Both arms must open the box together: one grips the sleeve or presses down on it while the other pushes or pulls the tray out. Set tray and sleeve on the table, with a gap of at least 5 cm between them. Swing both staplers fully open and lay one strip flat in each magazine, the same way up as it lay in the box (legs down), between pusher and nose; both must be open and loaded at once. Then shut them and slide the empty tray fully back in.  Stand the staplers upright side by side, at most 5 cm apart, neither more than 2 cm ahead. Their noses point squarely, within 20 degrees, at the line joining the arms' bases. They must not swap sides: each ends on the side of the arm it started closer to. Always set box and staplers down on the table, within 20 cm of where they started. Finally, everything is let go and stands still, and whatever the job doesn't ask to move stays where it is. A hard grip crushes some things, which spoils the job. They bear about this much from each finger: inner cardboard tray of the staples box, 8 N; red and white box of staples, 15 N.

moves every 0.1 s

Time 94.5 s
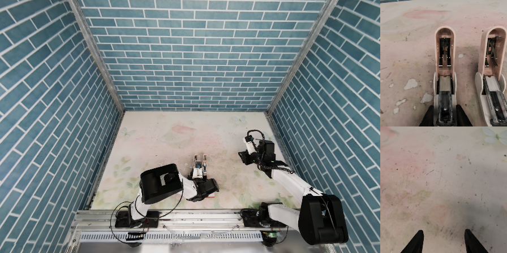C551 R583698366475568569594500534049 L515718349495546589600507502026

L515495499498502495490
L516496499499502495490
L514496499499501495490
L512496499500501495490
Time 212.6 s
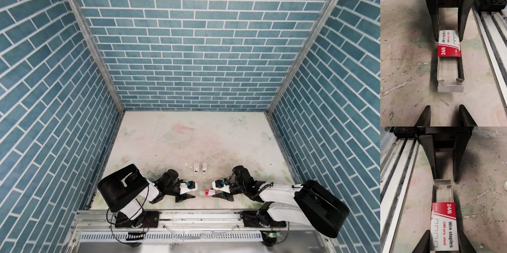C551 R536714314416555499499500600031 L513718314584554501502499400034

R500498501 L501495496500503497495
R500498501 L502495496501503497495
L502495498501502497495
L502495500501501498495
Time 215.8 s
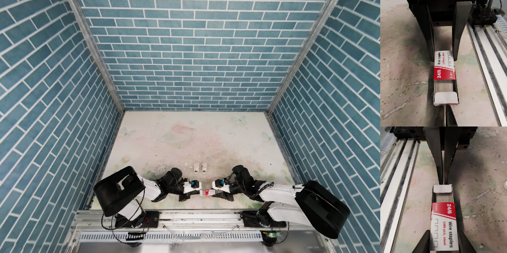C551 R536713314417555499499501600031 L518713314586551498498500400003

L503499500
R500504500 L502501501
R500508500 L501503501
R500508500 L501503501
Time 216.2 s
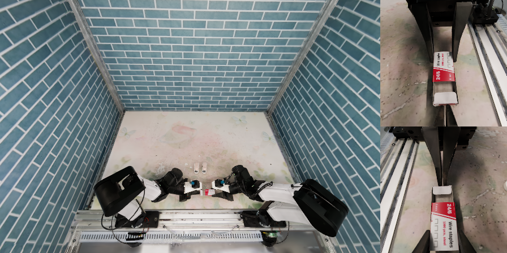C551 R535714315417555499499501600031 L519713314586552499499499400003

R501509499 L501505501
R502510498 L502505501
R502512497 L502505501
R503512496 L501506500
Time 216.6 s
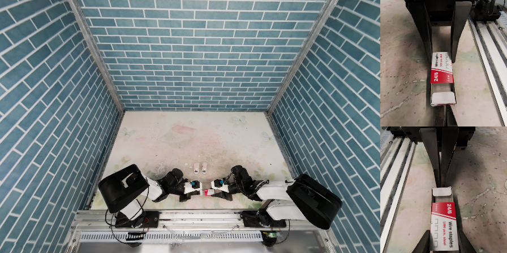C551 R535716315416555499499501600031 L519715314585552498499499400003

R503512496 L501505500
R503511495 L501505500
R503510495 L500504499
R503508495 L500502499
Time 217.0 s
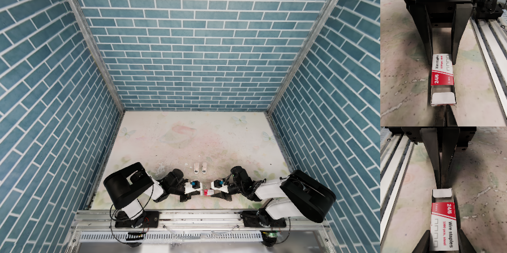C551 R535718316416554499499500600031 L519717314585552498499499400003

R504507495
R504507494 L499501498
R505507494 L499502498
R505507494 L498503498
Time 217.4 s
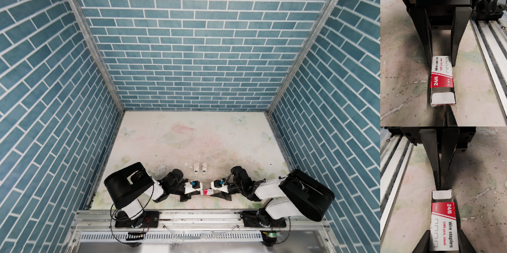C551 R534718316416554500499499600031 L519716314586551499499500400003

R505507493 L498503498
R504507494 L498503499
R503505495 L498502499
R502503498 L499502500
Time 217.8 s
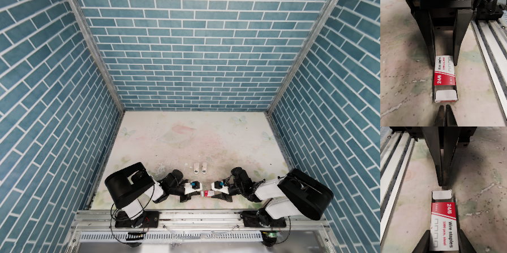C551 R535719314416555499499501600031 L519717314586551500500500400003

L499502500
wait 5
L501501501
L504500501
L507500501
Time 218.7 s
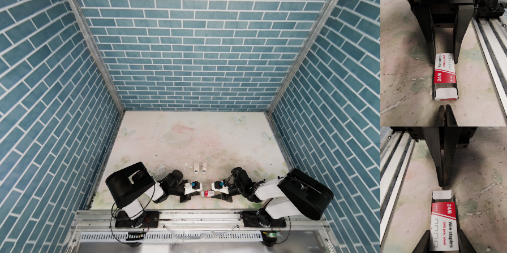C551 R535719314416555499499501600031 L519718314585552499500499400003

L511498502
L514496504
L512495505
L512496505
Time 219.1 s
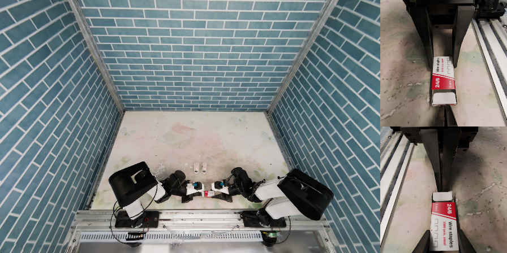C551 R535719314416555499499501600031 L521718313585553499499499400003

L512496505
L514495505
L512495505
L512495505
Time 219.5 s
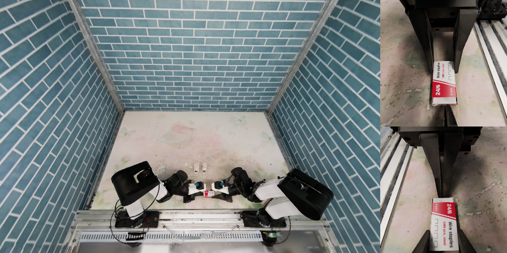C551 R535719314416555499499501600031 L524718314585553499499499400003

L510495505
L509495504
L507495504
L507495504
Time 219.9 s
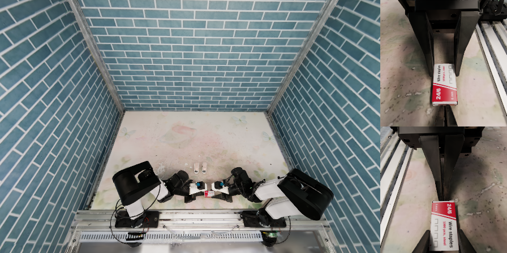C551 R535719314416555499499501600031 L525718314585553499500499400003

L506495504
L506495504
L505496503
L504496503
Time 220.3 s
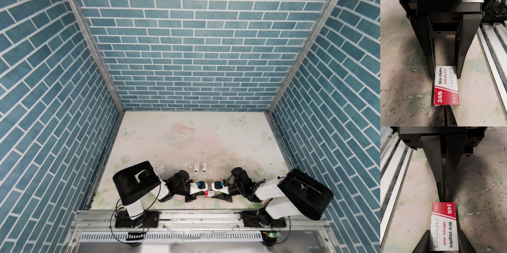C551 R535719314416555499499501600031 L525718314585553499500499400003

L503497502
L503497502
L503497502
L503497502
L503497502
L502497502
L502497501
L502497501
L501497501
L501497501
L501497501
L501497501
L501498501
L501498501
L501498501
L501498501
L501498501
L501498501
L501498501
L494497501
L487495500
R500499500501500500517 L477487499
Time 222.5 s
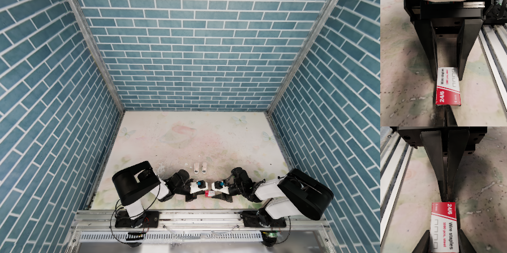C551 R536719314416555499500501600031 L526717315585552500500499400003

R500499500501500500517 L467482497
R502493501501501500510 L458486490496503504500
R505486503 L454497482492504509500
R508477503 L458508477489505512500
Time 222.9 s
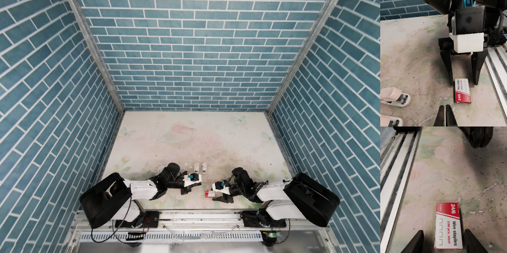C551 R536718313417555498499502600048 L520700321591541508505510401003

R509473504 L464518473487506513500
R509474503 L470526473486506514500
R505481501 L476528476486505513500
R505486498497498500500 L480523479488504510500
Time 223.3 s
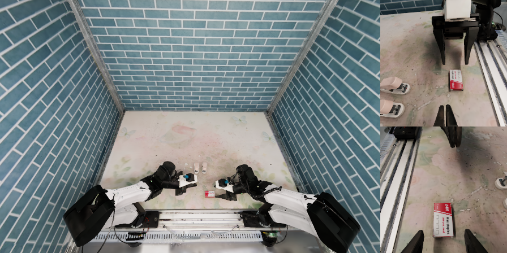C551 R539711314417555501501500600048 L514698318589546506503507400003

R504486498497498500500 L483519482490504508500
R502481502 L485515484491503507500
R500479504502498503500 L486515485492503507500
R499481504502498503500 L488514486492503506500
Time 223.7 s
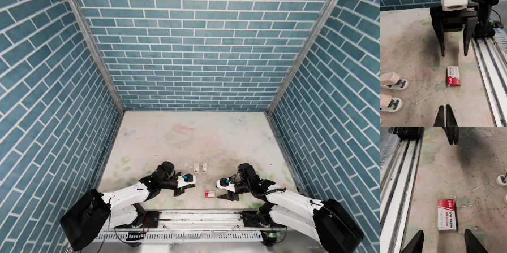C551 R541709313418557499501502600048 L512698318588547505502506400003

R499482503501498503500 L489514487492503506500
R499481504502499503500 L490515486492503506500
R499480505502499504500 L491515486492503505500
R498482505503499504500 L491515487492503505500
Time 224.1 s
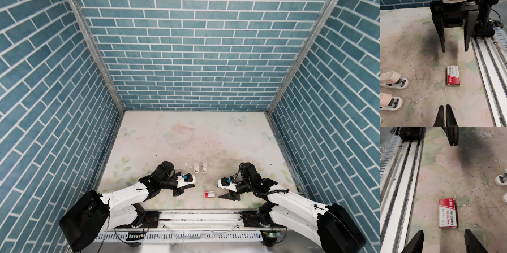C551 R542707313418557499501503600048 L511698317588548504502505400003

R497485504502499504500 L491515487492503505500
R496487504502498504500 L491515488493503505500
R495486505503499504500 L493513489494502504500
R495486507503499504500 L495510492495501503500
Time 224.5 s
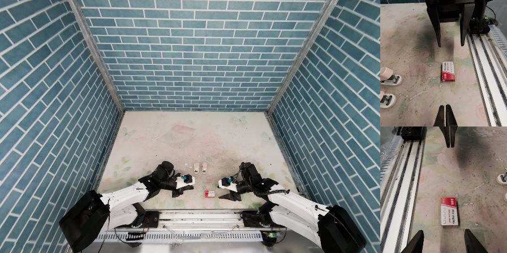C551 R543706312418557498500504600048 L510700315587550500500501400003

R495486507504499504500 L496508494497500503500
R495488506503499504500 L497507496498500502500
R497493503502499503500 L497505497
R498496502 L499503499
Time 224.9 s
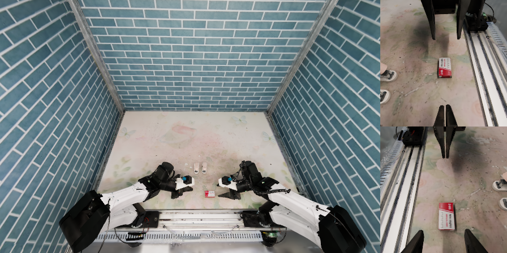C551 R542704314417555498499502600048 L509702314586552499499499400003

R499497502
R499498502
R499498502
R499499502
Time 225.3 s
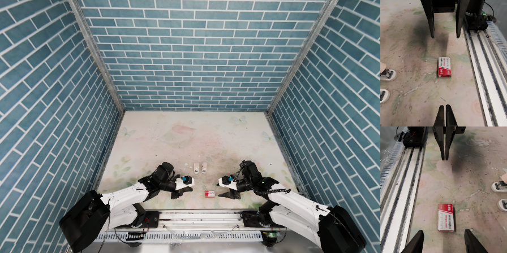C551 R542703314416554498499502600048 L509702314586552499499498400003

hold
hold
hold
hold
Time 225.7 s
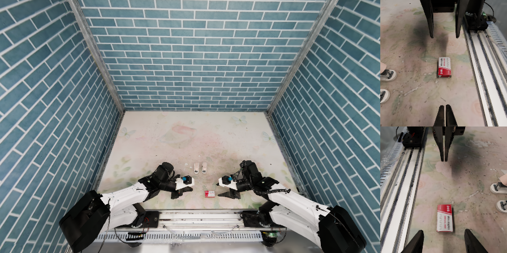C551 R541703314416554499499501600048 L509702314586552499499499400003

hold
hold
hold
hold
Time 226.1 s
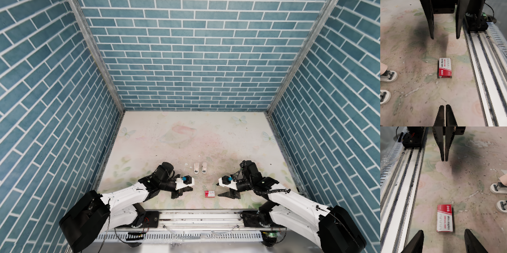C551 R541703314416554499499501600048 L509702314586551499499499400003

hold
hold
hold
hold
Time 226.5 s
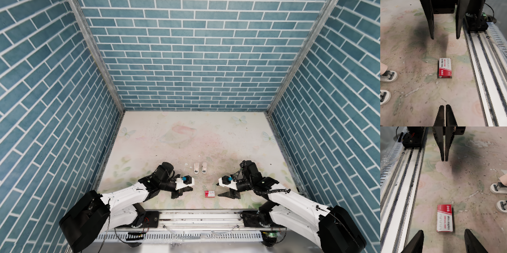C551 R541703314416554499499501600048 L509702314586551499499499400003

hold
hold
hold
hold
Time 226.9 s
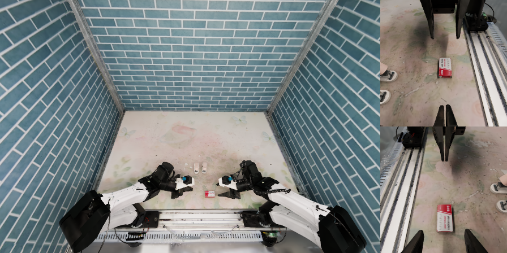C551 R541703314416554499499501600048 L509702314586551499499499400003

done
